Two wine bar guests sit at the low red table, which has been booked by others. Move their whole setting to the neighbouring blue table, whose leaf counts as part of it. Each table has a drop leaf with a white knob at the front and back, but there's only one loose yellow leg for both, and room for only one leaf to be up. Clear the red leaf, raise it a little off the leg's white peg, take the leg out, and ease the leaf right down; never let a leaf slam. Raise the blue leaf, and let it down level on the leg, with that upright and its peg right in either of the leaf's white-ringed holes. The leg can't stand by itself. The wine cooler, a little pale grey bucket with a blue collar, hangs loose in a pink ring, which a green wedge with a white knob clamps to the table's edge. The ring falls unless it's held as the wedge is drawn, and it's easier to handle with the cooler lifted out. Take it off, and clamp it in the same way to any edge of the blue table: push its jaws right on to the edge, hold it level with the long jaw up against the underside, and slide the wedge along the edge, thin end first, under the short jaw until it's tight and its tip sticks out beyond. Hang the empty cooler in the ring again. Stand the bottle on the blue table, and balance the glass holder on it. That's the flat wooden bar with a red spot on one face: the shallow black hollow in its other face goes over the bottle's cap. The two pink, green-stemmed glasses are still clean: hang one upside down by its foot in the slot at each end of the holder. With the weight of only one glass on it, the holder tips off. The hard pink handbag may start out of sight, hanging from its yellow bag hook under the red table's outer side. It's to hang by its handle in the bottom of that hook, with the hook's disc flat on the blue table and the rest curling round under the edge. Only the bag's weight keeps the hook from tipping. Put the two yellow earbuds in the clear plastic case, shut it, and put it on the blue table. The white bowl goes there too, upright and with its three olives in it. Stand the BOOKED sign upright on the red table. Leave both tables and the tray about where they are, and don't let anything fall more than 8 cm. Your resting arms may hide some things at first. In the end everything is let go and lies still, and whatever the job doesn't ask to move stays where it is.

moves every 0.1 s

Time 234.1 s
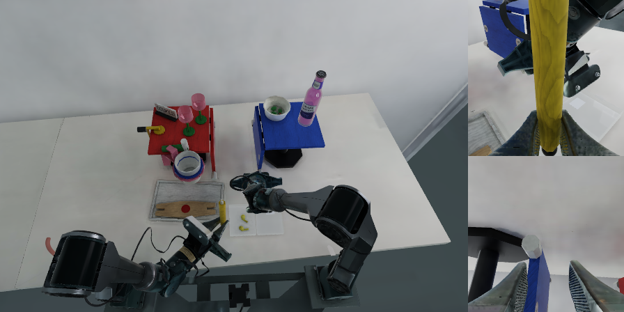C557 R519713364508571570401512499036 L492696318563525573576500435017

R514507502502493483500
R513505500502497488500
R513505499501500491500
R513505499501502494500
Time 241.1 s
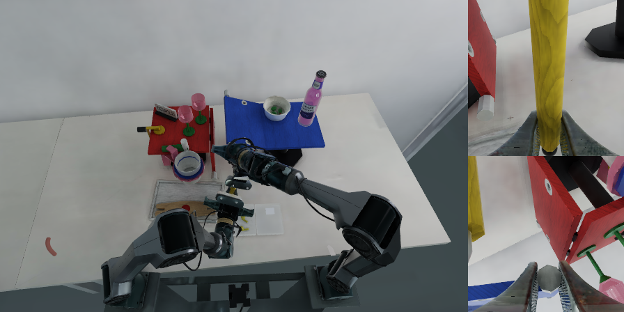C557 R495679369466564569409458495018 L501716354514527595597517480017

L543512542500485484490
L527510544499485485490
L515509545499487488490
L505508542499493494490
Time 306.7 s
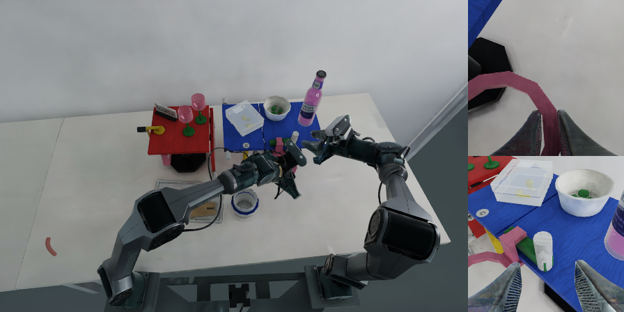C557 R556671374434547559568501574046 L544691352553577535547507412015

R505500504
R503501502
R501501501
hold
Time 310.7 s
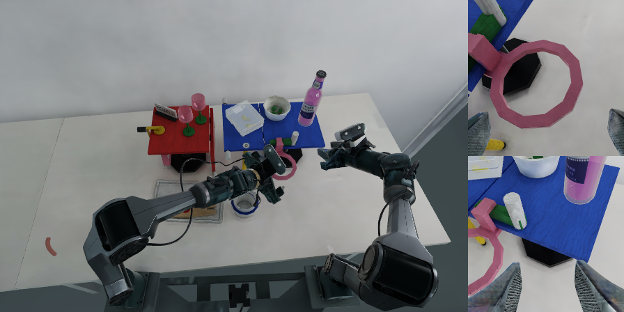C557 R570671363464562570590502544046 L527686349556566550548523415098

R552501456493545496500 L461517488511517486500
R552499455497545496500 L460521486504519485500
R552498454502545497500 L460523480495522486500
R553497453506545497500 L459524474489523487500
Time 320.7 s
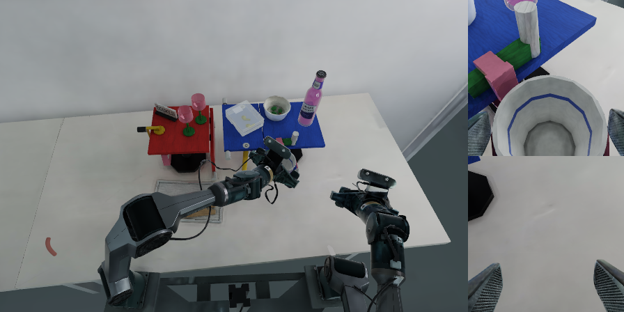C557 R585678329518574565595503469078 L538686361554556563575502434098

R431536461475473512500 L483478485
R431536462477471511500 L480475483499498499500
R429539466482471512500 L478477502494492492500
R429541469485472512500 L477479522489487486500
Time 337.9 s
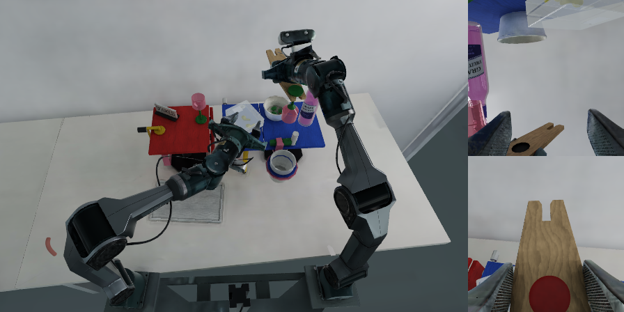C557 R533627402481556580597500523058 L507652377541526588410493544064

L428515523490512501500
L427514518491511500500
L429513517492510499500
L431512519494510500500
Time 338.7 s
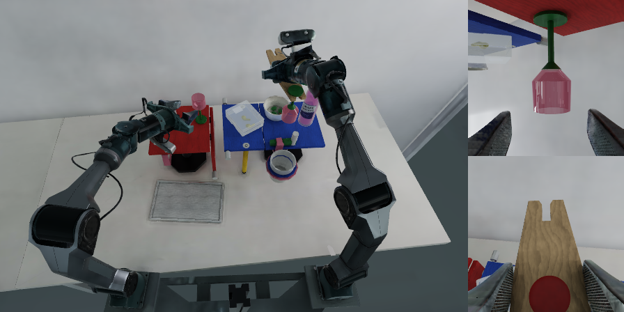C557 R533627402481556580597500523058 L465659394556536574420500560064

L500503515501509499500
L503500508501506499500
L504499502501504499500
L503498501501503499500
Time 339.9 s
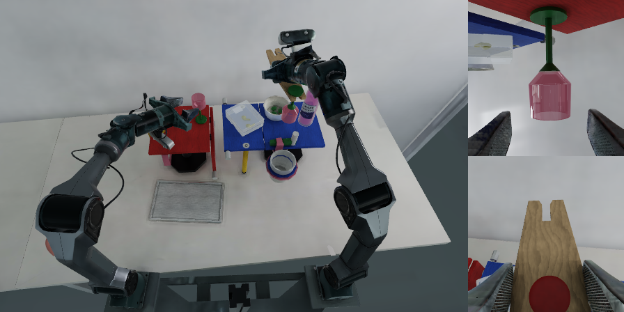C557 R533627402481556580597500523058 L466660397562535570425500566064

hold
L506503508
L513507517500499499500
L517509521
L519510521
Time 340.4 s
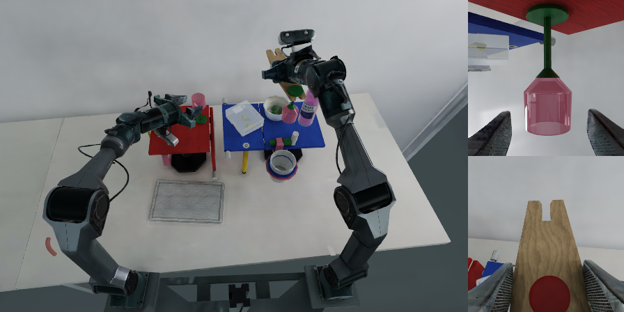C557 R533627402481556580597500523058 L469662401563535570425501567064

L516508517
L513506515
L508503510
L504501505
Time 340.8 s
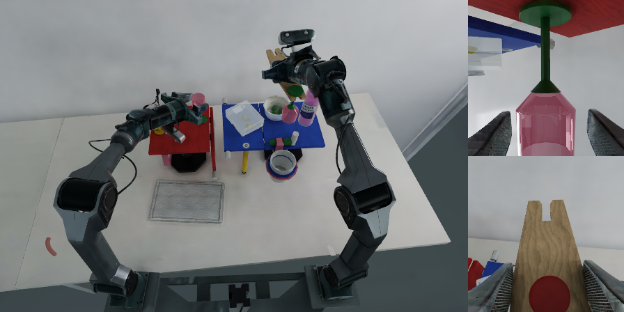C557 R533627402481556580597500523058 L472664406562535570425501566064

L502500502
hold
hold
L501499501501499500469
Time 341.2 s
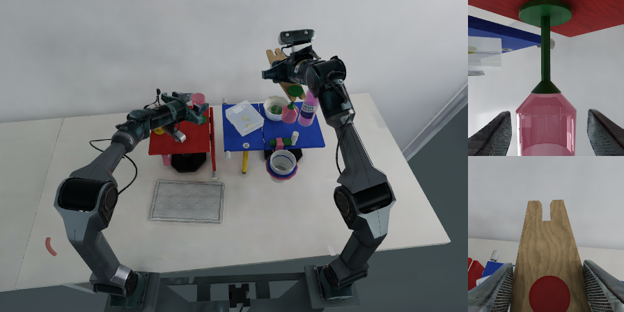C557 R533627402481556580597500523058 L473664406562535570425501566058

L501499501501499500469
L500500500500500500482
L500500500500500501488
L500500499500500500488
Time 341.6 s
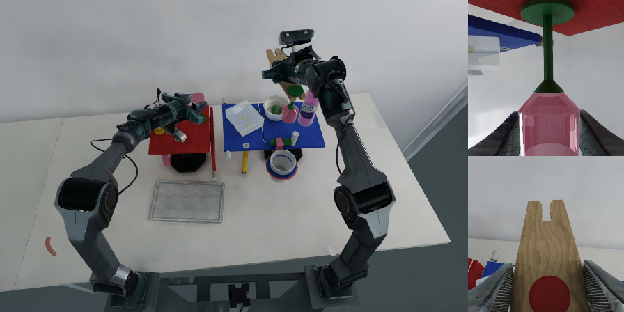C557 R533627402481556580597500523058 L473664406561534571424500565045

L500500499500500500488
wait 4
R504500489 L500488500501500501490
R508500478499500500490 L501477500502501502490
R513500464 L510473500510503512490
R515498455499500501490 L519471501519505521490
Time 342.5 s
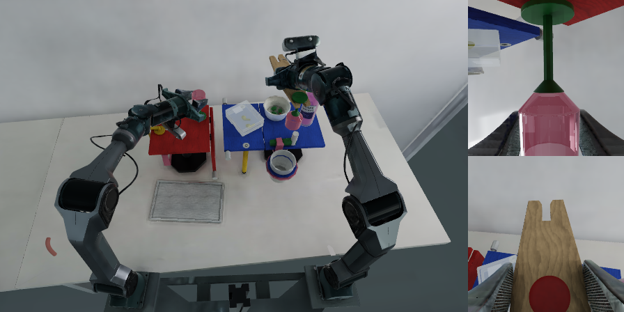C557 R536628395481558580597499523058 L475660406561536571426492567045

R516498453 L527474501525507528490
R516499455 L528478502528507531490
R513500464 L526482504530506532490
R510501472501501502490 L525486505531506532490
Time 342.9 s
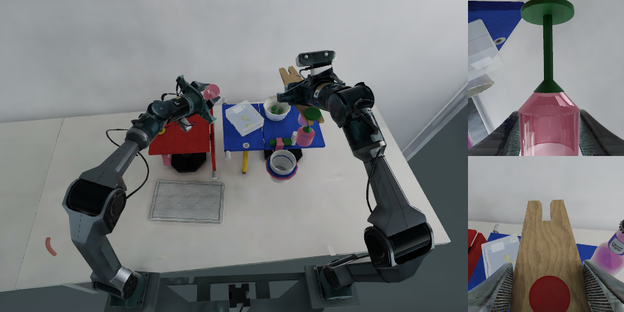C557 R541626381481557580597500523058 L485655406556535575442451566045

R506501484 L524489507531505533490
R503502493 L525492507531505533490
R502502498 L525492507531505533490
R501502499 L526491507532505532490
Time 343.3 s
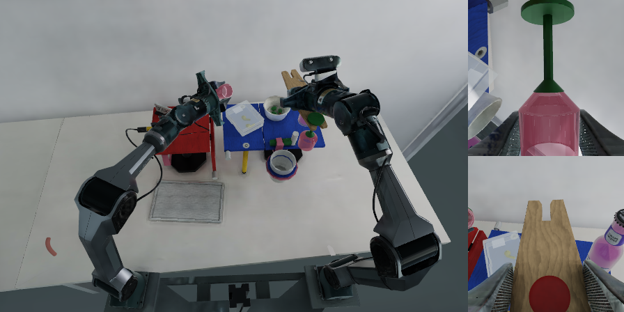C557 R542626378481556580597500523058 L495654407551530580471418549045

R501502499 L527489506533505531490
L527488506534505531490
L528486505535505530490
L528485504536505530490
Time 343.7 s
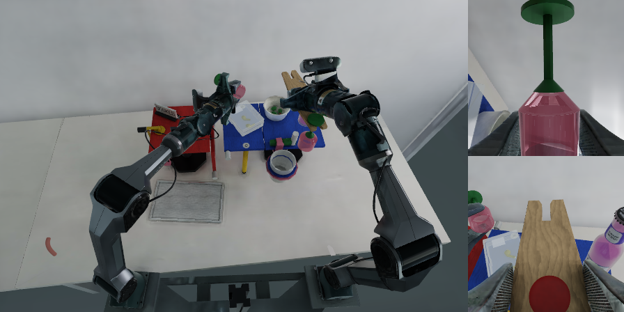C557 R542627378481556580597501523058 L504654408549520585506402520045

L528484503536505529490
L528483503537505528490
L528483502538505527490
L529483501538505527490
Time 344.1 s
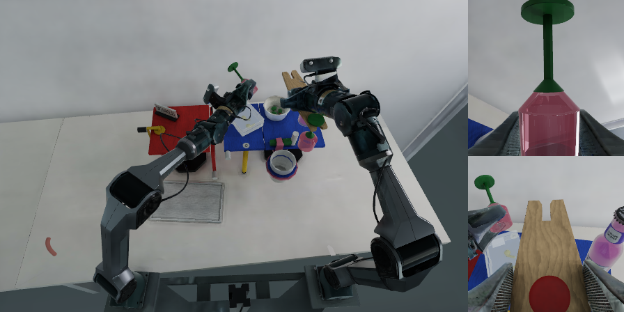C557 R542627378481556580597501523058 L514652409552506585537408484045

L530484498539505526490
L530484497540505525490
L531484495541505523490
L531484493541505522490
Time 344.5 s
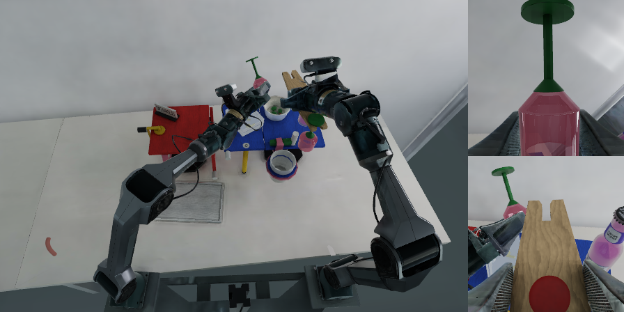C557 R542627378481556580597501523058 L524651410559489580558436449045

L530484491541505520490
L530484489542505519490
L527485488539505516490
L523486488535504514490
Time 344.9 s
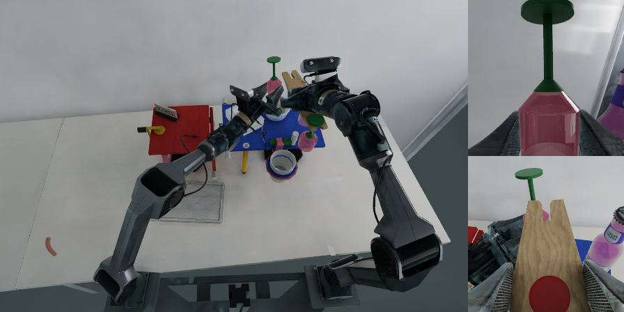C557 R542627378481556580597501523058 L533650408568474568563475427045

L516487490528503510490
L511488492522502507490
L505490495514501503490
L501491497508500501490
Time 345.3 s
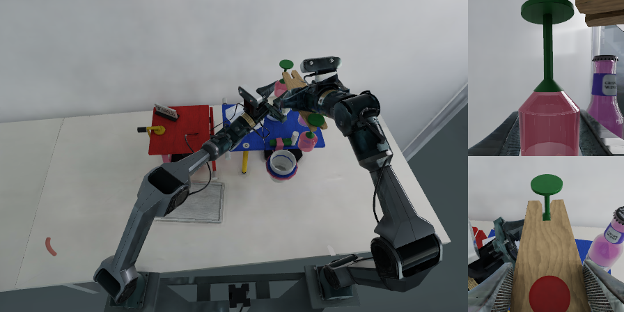C557 R542627378481556580597501523058 L538649406573468560562496422045

L498491499505500500490
L498492500504500499490
L498491500503500499490
L498491500503500499490
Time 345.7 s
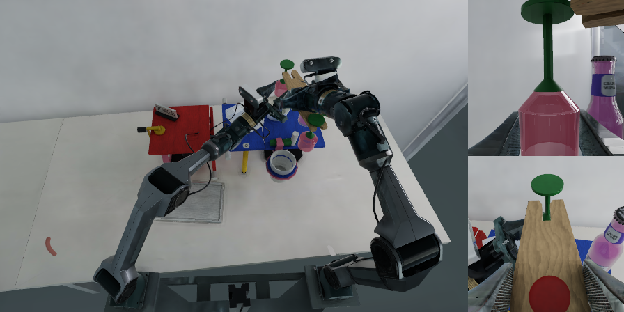C557 R542627378481556580597501523058 L538648405573467560563498422045

L498493499
L498495499
L499497499
L499498500
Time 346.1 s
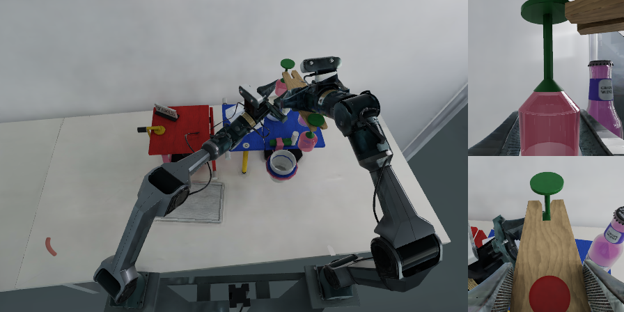C557 R542627378481556580597501523058 L538647405573466559562499422045

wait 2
L499499495
L499500489
L501501484
L501502484
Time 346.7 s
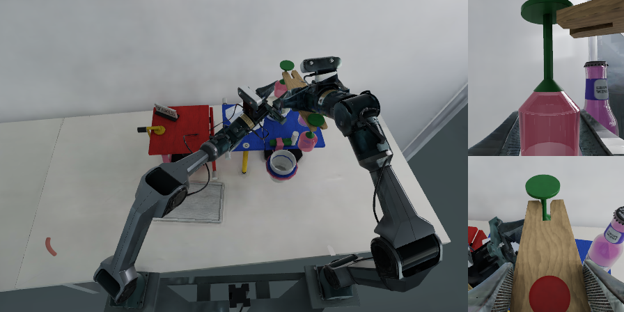C557 R542627378481556580597501523058 L537647403573466559563501422045

L504503482
L505504481
L504503483
L503503486
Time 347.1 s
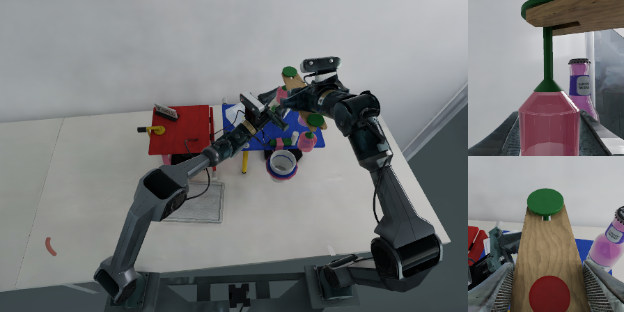C557 R542627378480556580597501523058 L539648397574466559562501422045

L503501487
L503501488
L502502492
L501502496
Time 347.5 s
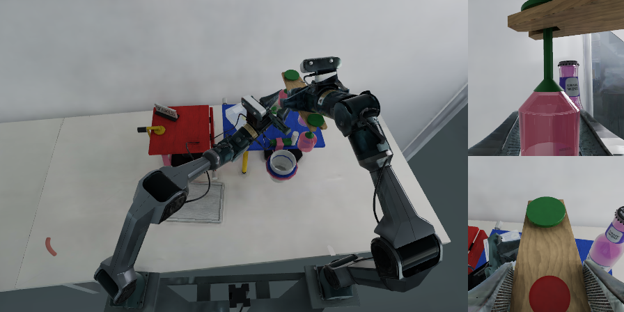C557 R542627378480556580597501523058 L540647394574465558562501422045

L500502498
L500502499
L500502499
L500502499
L500502499
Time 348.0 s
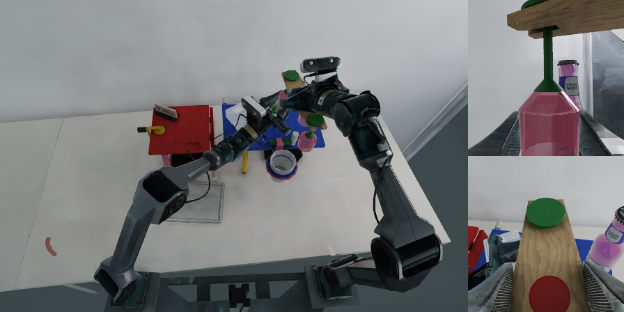C557 R542627378480556580597501523058 L540648394573465558562500422045

hold
hold
L499499500500500500520
L499497501501500500520
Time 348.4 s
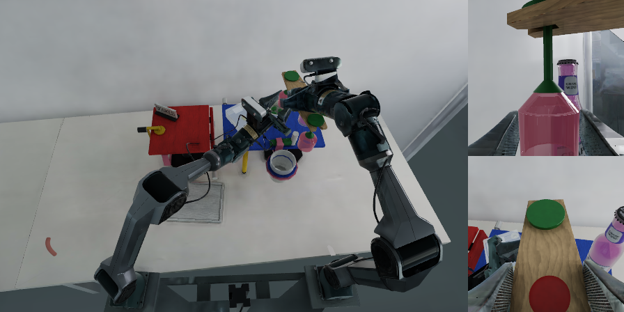C557 R542627378480556580597501523058 L540647394573465558562500422057

L499498501501500500514
hold
L493506497
L485510491
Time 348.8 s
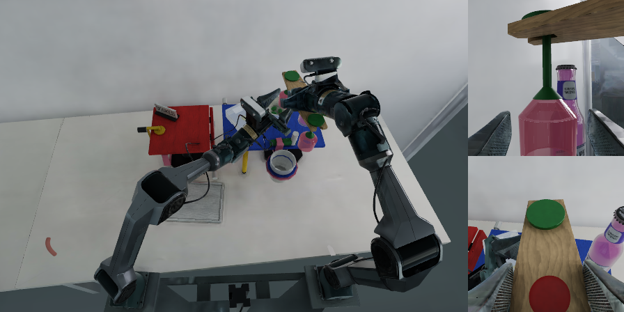C557 R542627378481556580597501523058 L539647392573464558562500422064

L482513489
L483513489
L488510495
L493507500
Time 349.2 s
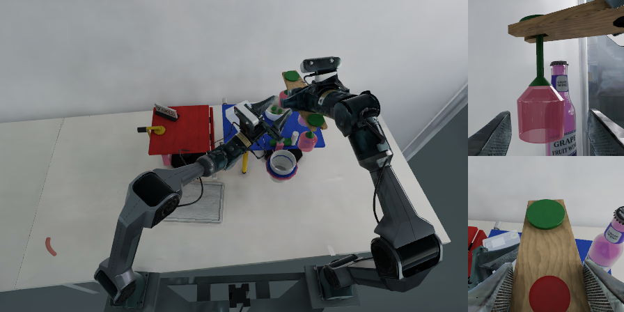C557 R542627378481556580597501523058 L535649388574464557561500421064

L496505503
L497505504
L498506504
L498506505
L499505504
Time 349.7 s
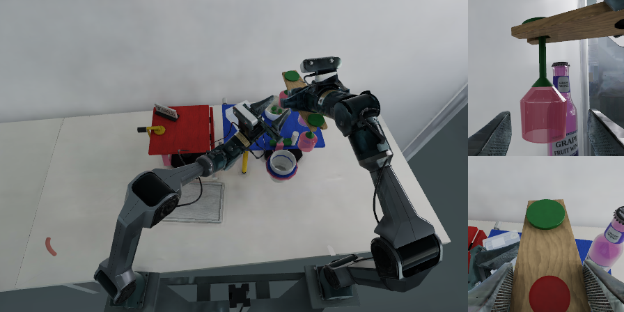C557 R542627378481556580597501523058 L534649388573463557562500421064

L499505503
L501505502
L501505501
L501504501
L501504501
L501504501
L501504500
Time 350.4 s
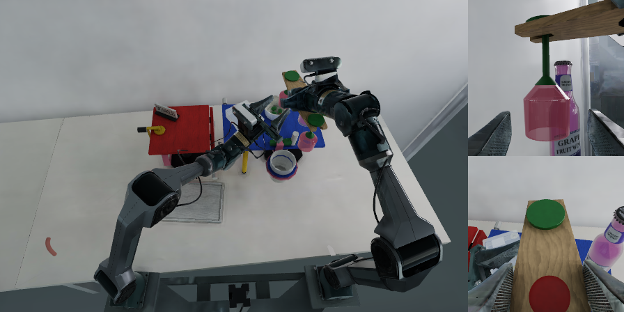C557 R542627378481556580597501523058 L533649388573464558562500421064

L501502500
hold
hold
hold
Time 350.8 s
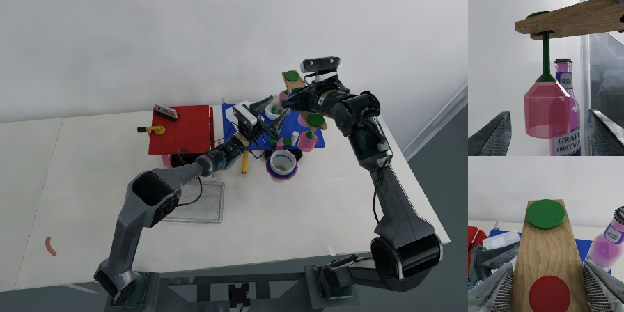C557 R542627378481556580597501523058 L534650389573464558562500422064

hold
R509497509500502502490 L497493502499501500500
R517493517500504503490 L494486505
R519485528502505509490 L497481507
R517480534504504512490 L501475507501503499500
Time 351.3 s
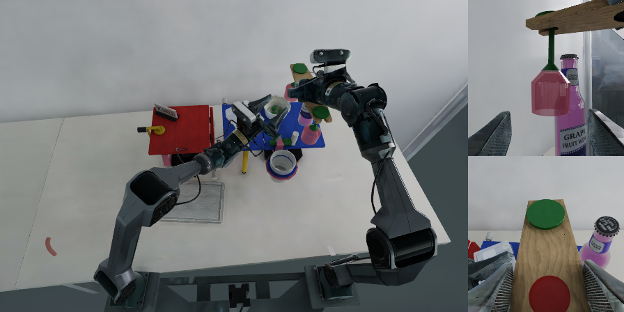C557 R548624384482555582598507517058 L533649391574467559562500422064

R516481537504503513490 L503477503501503498500
R516482540505502512490 L502482500501502498500
R522487539504502509490 L501490499
R527491537503503507490 L500491499
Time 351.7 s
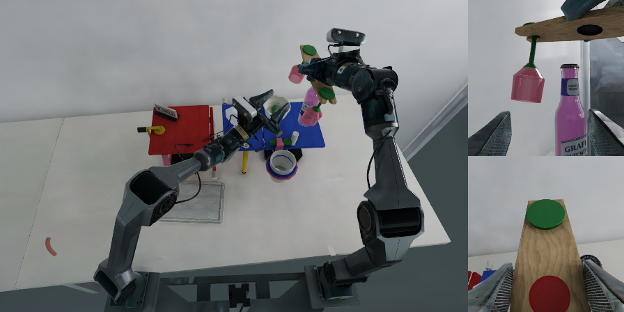C557 R555620397480550584597519512058 L533647392575467558561500421064

R528502531500503507490 L500490498
R526511526496503507490 L500490498
R517518518494502506490 L500491498
R509520513493500505490 L499493498
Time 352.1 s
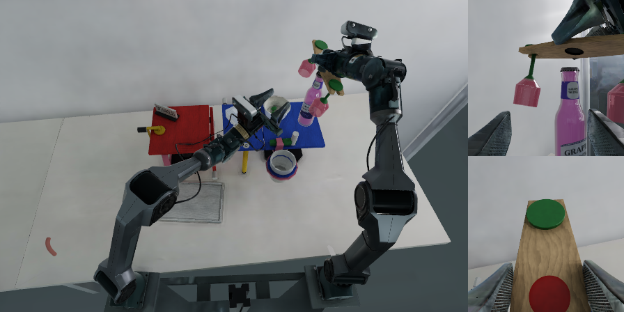C557 R564625406481552583596526506058 L533645392575466557561499421064

R502513506495499503490 L499495498
R498504502498499502490 L500497499
R497498499
R496495498
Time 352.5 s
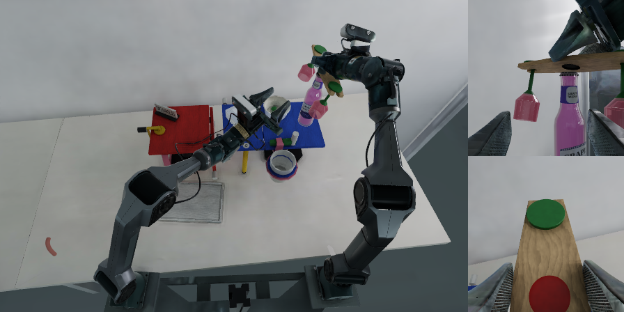C557 R564628408480555581596527505058 L533644391575465557561499420064

R496495498
R496495498
R497496498
R497496498
R498497499
R499498499
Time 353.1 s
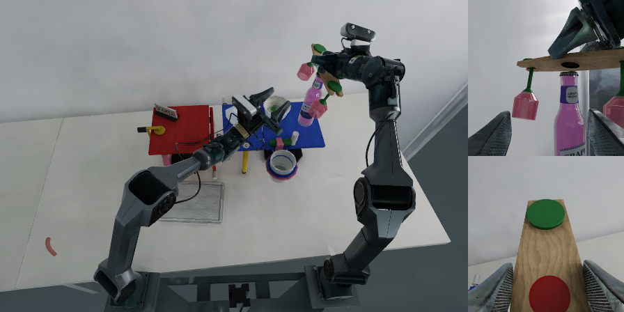C557 R564627408480554582596528505058 L533644391575465557561499420064

R499499499
hold
hold
R499503499
R499505500
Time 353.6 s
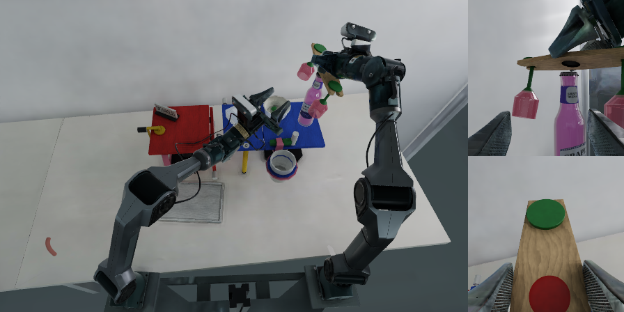C557 R564627407480554581596528505058 L533644391575465557561499420064

R499508500
R499509502500499500490
R499506503
R499503503
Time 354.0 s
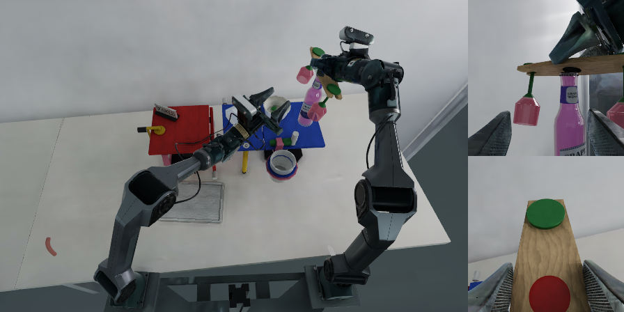C557 R563629407479555581596529506058 L533644391575465557561499420064

R500501502
R500501502
R499500502
R497500502
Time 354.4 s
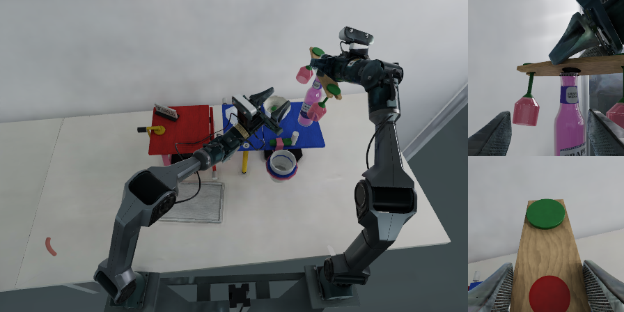C557 R563629407478555581596529506058 L533644391575465557561499420064

R496500502
R495500501
R496501501
R496501501
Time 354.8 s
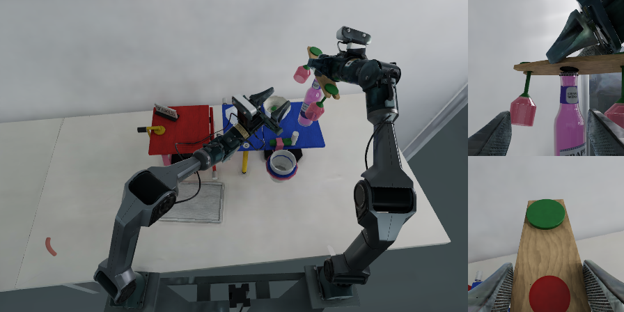C557 R561629407478554581596528507058 L533644391575465557561499420064

R497502501500501494490
R499503501500501489490
R500502501501501485490
R500501501501502484490
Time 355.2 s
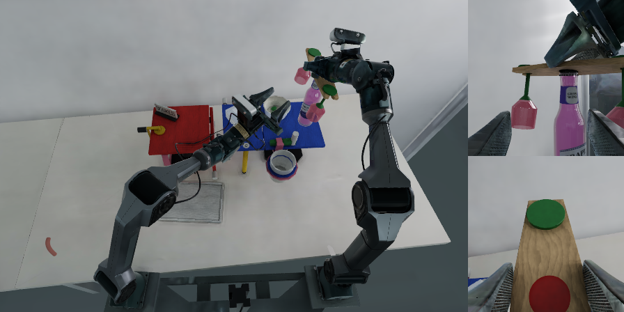C557 R561630407484556581598517507058 L533644391575465557561499420064

R500501501501502483490
R500501501501502483490
R502501501501501488490
R504501502501501494490
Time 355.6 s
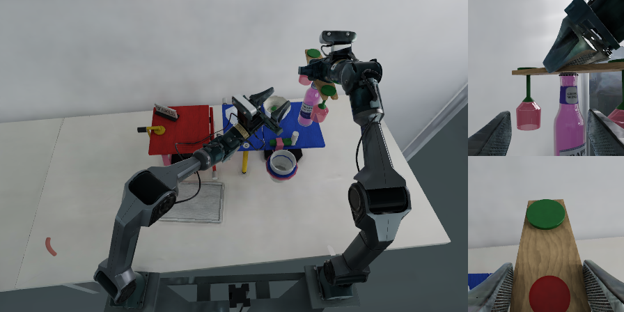C557 R560630407493557582600502507058 L533644391575465557561499420064

R505501502
R504501501
R504501501
R503501501
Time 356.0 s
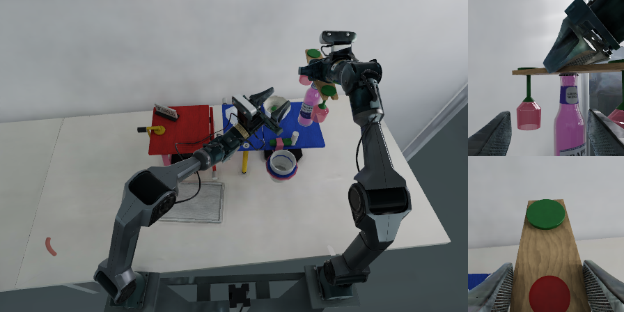C557 R560630407493557582600502507058 L533644391575465557561499420064

R503501501
R503501502
R503501502
R503501501
R502501501
hold
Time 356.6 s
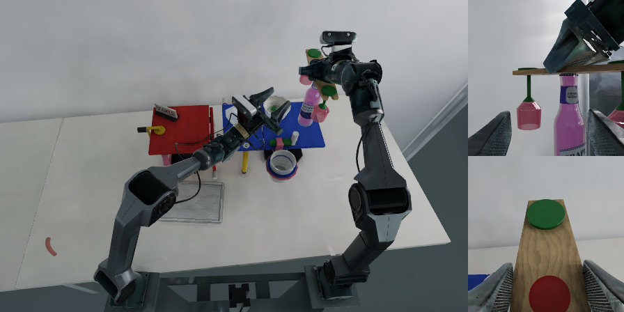C557 R561631407494557582600502507058 L533644391575465557561499420064

hold
hold
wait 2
R500500500500500500523
R499499499500500500523
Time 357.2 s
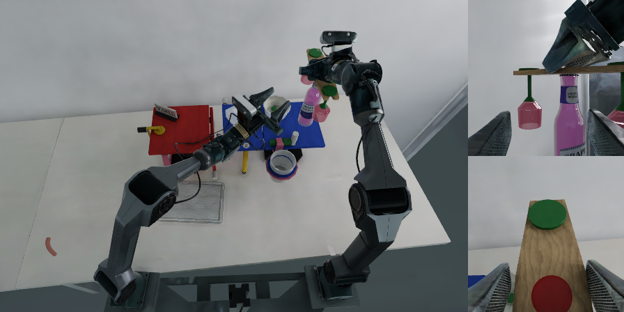C557 R561630407494556583600501507070 L533644391575465557561499420064

R499500499499500500517
R499503500
R499496492
R500491485
